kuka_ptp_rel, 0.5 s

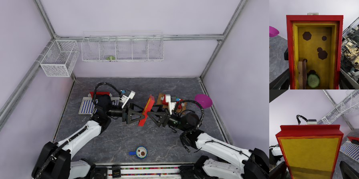R joints 39 64 28 50 -30 48, 222 -22 324, 34 91 24, 76 -13 -63, 94. L joints -27 74 44 34 70 -42, 213 16 310, -13 -99 2, -77 12 62, 83. Camera -118 63 894, 64 -2 -77, -2 -100 1

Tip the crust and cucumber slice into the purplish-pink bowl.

R: PTP_REL {A1 0.35, A2 0.34, A3 0.35, A4 -0.11, A5 0.36, A6 -0.12}
R: GRIP(94.9)
L: PTP_REL {A1 0.00, A2 0.00, A3 0.00, A4 -0.12, A5 0.00, A6 -0.01}
L: GRIP(71.8)
